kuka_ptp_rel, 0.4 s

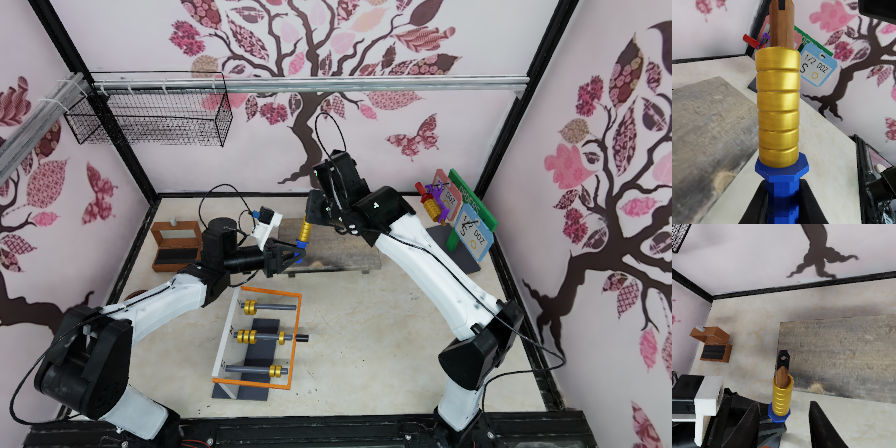R joints 39 101 115 -55 9 35, 385 -29 337, 67 35 -65, 13 -92 -36, 36. L joints -23 92 54 18 47 -17, 355 26 216, 31 -92 -23, -77 -39 50, 20. Camera -124 -51 889, 64 -2 -77, -2 -100 0

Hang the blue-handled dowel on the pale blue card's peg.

R: PTP_REL {A1 -0.01, A2 0.25, A3 0.71, A4 -0.67, A5 -0.04, A6 0.05}
L: PTP_REL {A1 -0.07, A2 0.02, A3 0.04, A4 0.09, A5 -0.04, A6 -0.09}
L: GRIP(0.0)
